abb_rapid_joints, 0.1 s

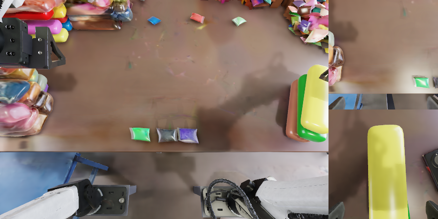R joints -47 99 85 -46 -10 -16, 316 -511 183, 45 -24 -86, -47 -88 0, 94. L joints 12 78 98 -84 5 11, 275 261 315, 45 0 -89, 0 -100 0, 94. Camera 55 -1 549, 42 1 -91, 1 -100 0
T_ROB_R: MoveAbsJ [-47.2,99.2,85.0,-46.5,-9.6,-16.2], vmax, fine, tool0;
T_ROB_R: g_MoveTo 94.0;
T_ROB_L: MoveAbsJ [12.4,77.7,97.9,-84.3,5.4,11.3], vmax, fine, tool0;
T_ROB_L: g_MoveTo 94.0;

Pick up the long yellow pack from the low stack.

T_ROB_R: MoveAbsJ [-47.8,100.0,84.5,-42.4,-11.4,-17.1], vmax, fine, tool0;
